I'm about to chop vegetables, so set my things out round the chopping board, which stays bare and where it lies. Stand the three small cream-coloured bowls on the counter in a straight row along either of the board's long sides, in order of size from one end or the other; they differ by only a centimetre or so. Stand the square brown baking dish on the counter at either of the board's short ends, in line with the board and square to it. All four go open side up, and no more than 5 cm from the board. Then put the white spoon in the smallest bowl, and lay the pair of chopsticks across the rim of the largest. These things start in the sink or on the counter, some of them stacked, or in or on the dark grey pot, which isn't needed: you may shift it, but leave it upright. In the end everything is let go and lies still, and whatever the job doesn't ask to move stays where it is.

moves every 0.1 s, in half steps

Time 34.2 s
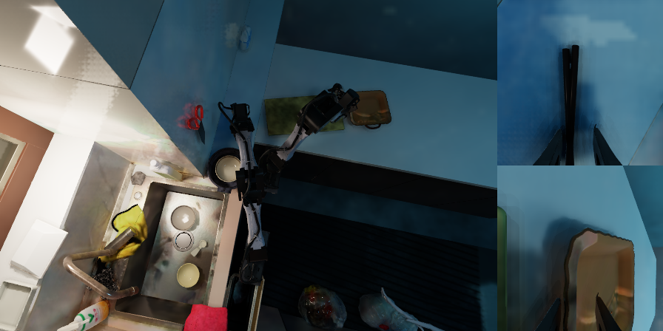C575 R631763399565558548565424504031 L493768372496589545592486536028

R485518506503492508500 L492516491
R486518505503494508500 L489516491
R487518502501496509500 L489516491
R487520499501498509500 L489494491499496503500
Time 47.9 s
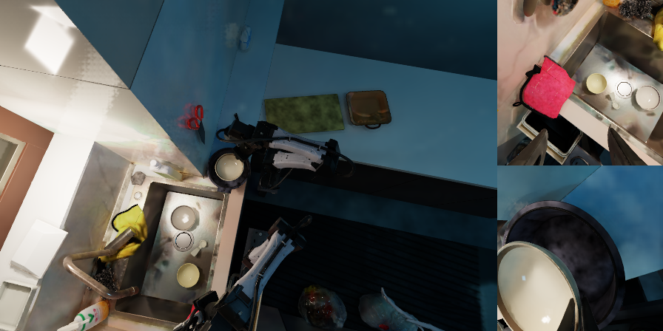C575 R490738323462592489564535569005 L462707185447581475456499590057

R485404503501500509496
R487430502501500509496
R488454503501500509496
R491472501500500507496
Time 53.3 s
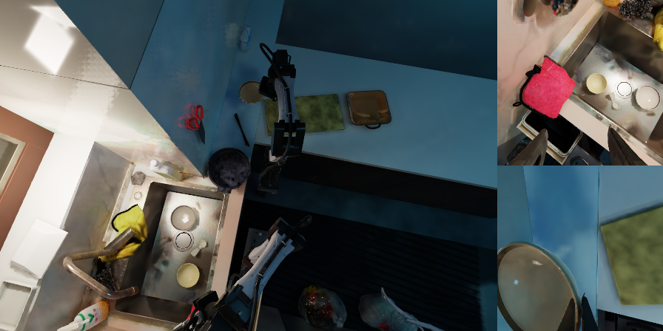C575 R519728393475593527592531476005 L462707185447581475456499590057

R536500546503512505496
R546500551504514507496
R561502562506518506496
R544502547503512505496
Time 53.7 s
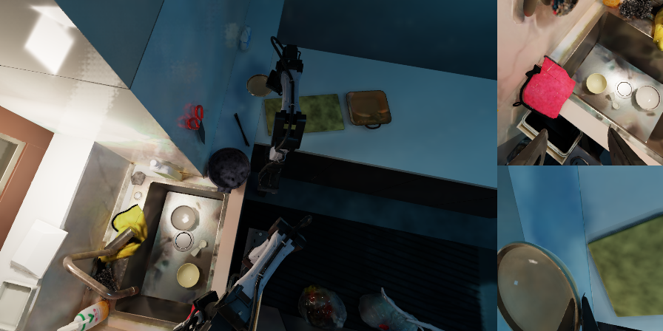C575 R527729401477593530589532467005 L462707185447581475456499590057

R544504543503512505496
R551504547506514506496
R566508554506518506496
R549506540503512505496
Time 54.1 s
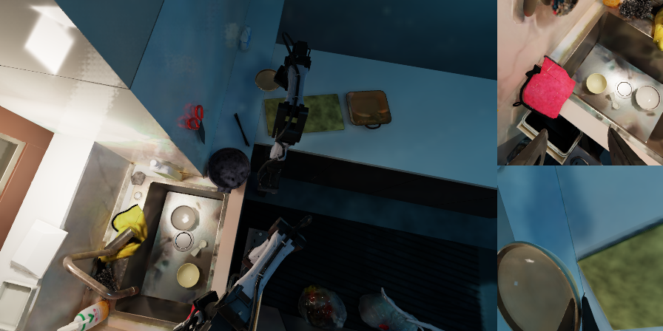C575 R536731407480592532585533458005 L462707185447581475456499590057

R547508538503512505496
R555508542506514506496
R571510548506518506496
R554510536503514505496
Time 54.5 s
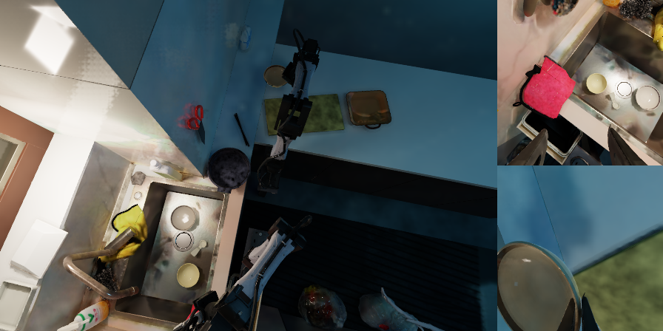C575 R546733413483592535581534451005 L462707185447581475456499590057

R554512533504512507496
R561512536506514506496
R574516542506518506496
R555514531505514504496
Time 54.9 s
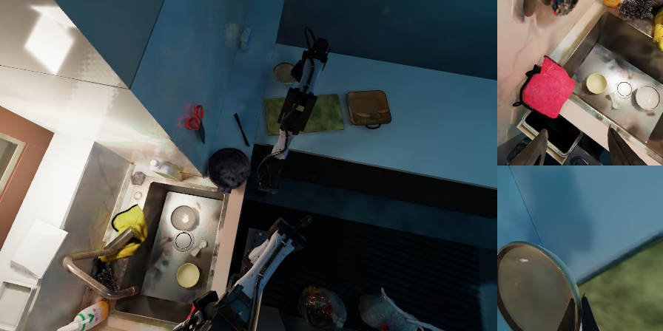C575 R555735418485592537577535446005 L462707185447581475456499590057

R553518529504512507496
R559520530506514506496
R575528536506516506496
R556524525503512505496
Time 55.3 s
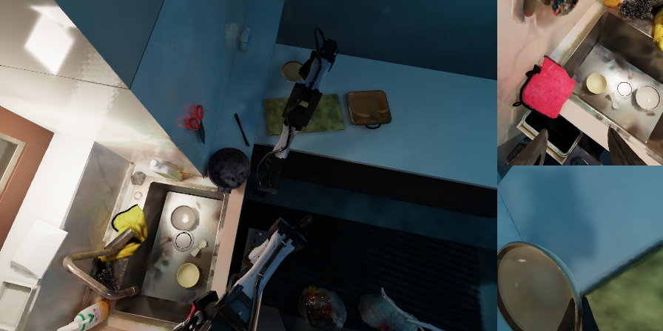C575 R565739422487591539572536440005 L462707185447581475456499590057

R548534525503510505496
R547542526505508504496
R542542527505506504496
R529554514502504506496
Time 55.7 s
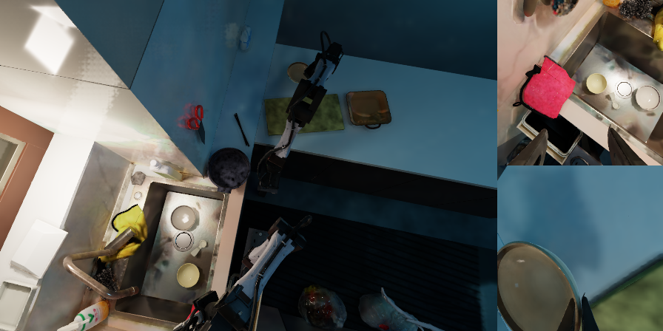C575 R573747426489591540568536436005 L462707185447581475456499590057

R514554510503502505496
R503544505503500505496
R494556492498500508496
R493564486495500511496
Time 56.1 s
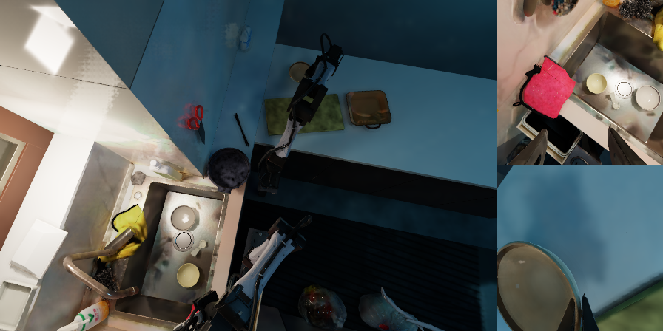C575 R576750428491590543569537438005 L462707185447581475456499590057

R493560486495500511496
R492554484494500509496
R492546488496500508496
R492544488496500508496
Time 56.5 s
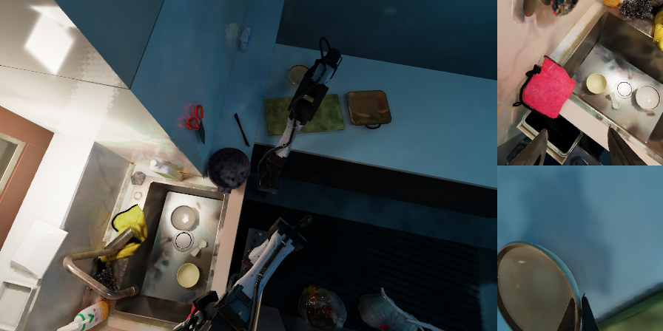C575 R576756428491590543569537437005 L462707185447581475456499590057

R493542486496500508496
R492542484496500508496
R493542486496500508496
R492544488496500508496
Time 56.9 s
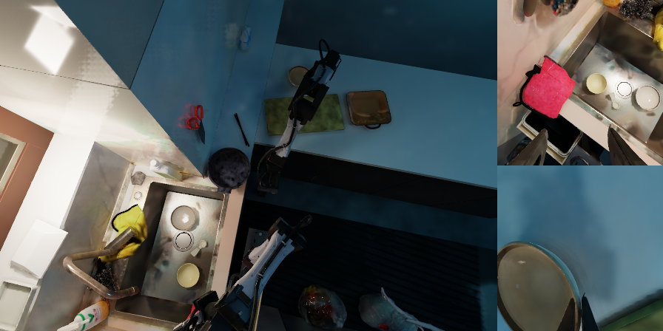C575 R576758428491590543569537437005 L462707185447581475456499590057

R493544486496500508496
R492540484496500508496
R492532484496500508496
R493528486496500508496
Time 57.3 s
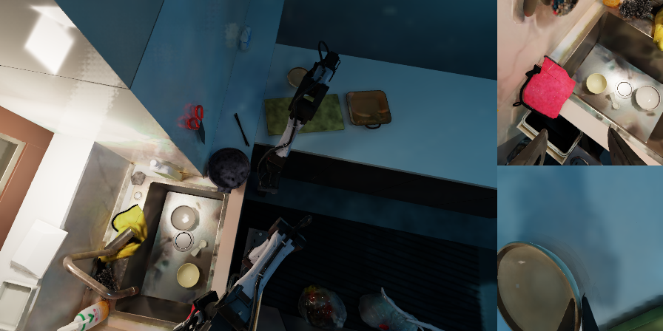C575 R576760428490590542568537437005 L462707185447581475456499590057

R491528487497500507496
R492528488497500507496
R493528486496500508496
R493526486496500508496
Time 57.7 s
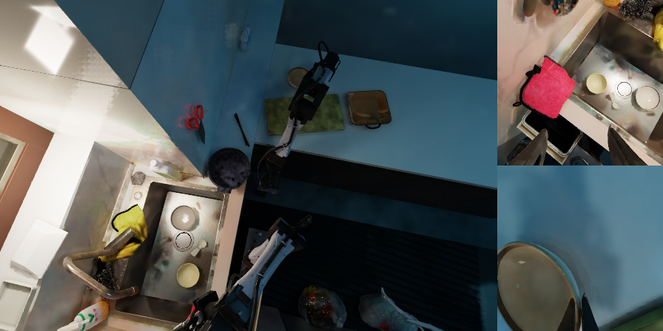C575 R576760428491590543569537437005 L462707185447581475456499590057

R491526487496500508496
R493526486496500508496
R491526487496500508496
R493526486496500508496
R493524486496500508496
R493526486496500508496
R491526487496500508496
R491524487496500508496
R493526486496500508496
R493524486496500508496
R493526486496500508496
R493526486496500508496
R491524487496500508496
R491526487496500508496
R493526486496500508496
R493526486496500508496
R491526487496500508496
R491524487496500508496
R489532481496500508496
R487540477496500508496
R489540476496500508496
R489530481496500508496
R489526481496500508530
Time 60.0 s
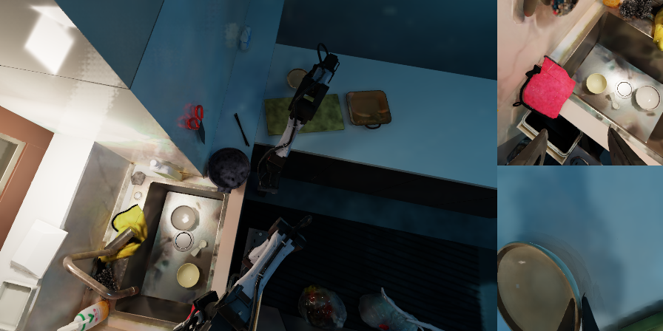C575 R575762428490590543568537437005 L462707185447581475456499590057

R492526481496500508530
R492526481496500508520
R494526480494500506500
R494526480496500505500
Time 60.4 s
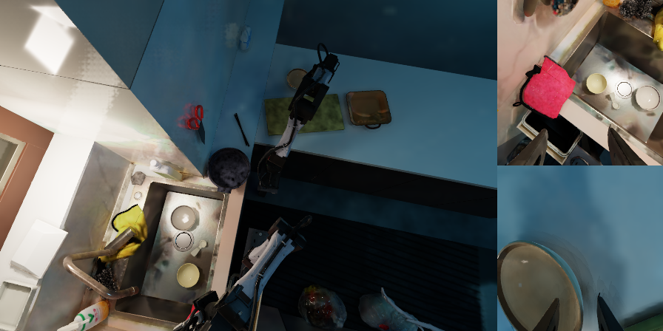C575 R575762428489589543568538438034 L462707185447581475456499590057

R495526479494500506500
R498504475499500503500
R501480473504502499500
R504456471511500498500
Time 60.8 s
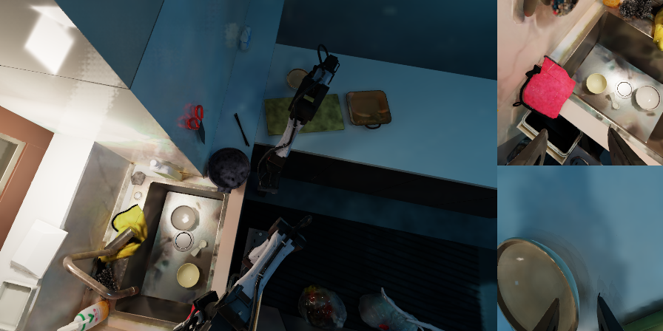C575 R575762426489589544568539438034 L462707185447581475456499590057

R506430477517500493500
R494422477516496492500
R478432474510490490500
R450454466500484490500
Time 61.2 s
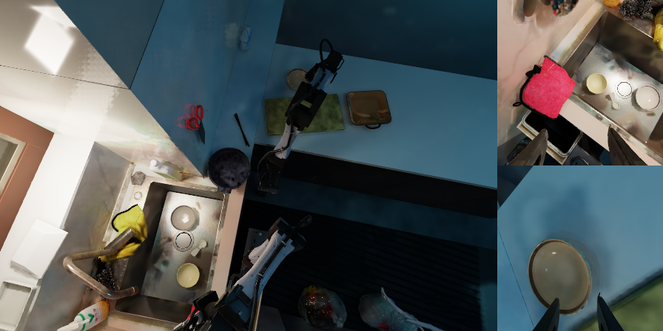C575 R575748425494585552570541442034 L462707185447581475456499590057

R428476457493478490500
R409486458488474489500
R433496466489480491500
R440502461488480489500
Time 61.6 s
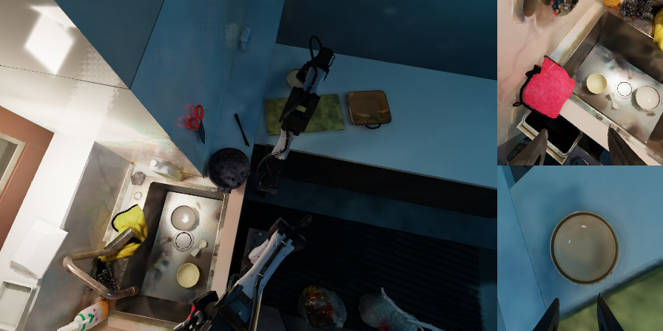C575 R563743422490586550577538449034 L462707185447581475456499590057

R437508453484480487500
R418510447483474485500
R436506456487478487500
R441508453487478487500
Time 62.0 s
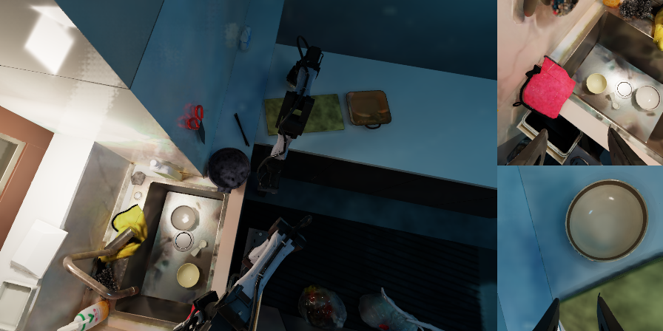C575 R552742418489589543584532456034 L462707185447581475456499590057

R440512444484478487500
R426514437484474487500
R444510449487478487500
R449510445487478487500
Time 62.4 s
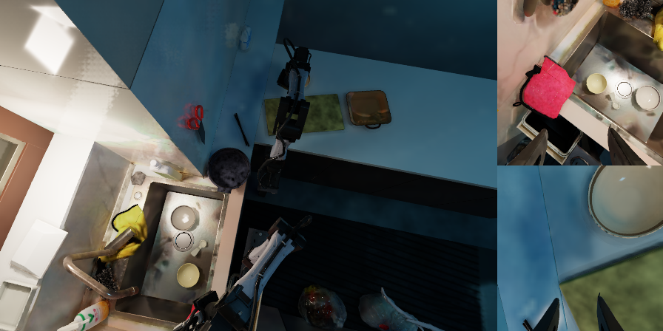C575 R541741412488592537590526465034 L462707185447581475456499590057

R444514439485476486500
R434514431485472486500
R456512445489478488500
R459512443488478489500
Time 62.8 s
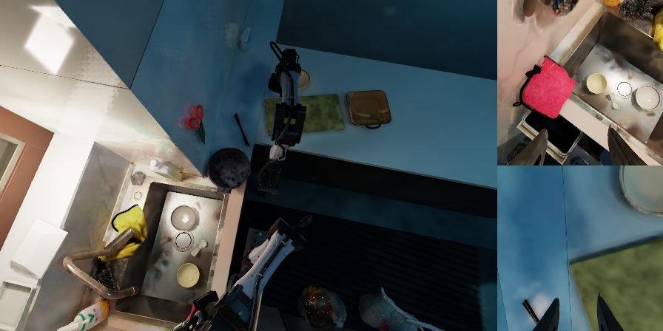C575 R532740406487594532594521475034 L462707185447581475456499590057

R455516434487476487500
R442516426484472487500
R446512423485470486500
R449512421488470486500
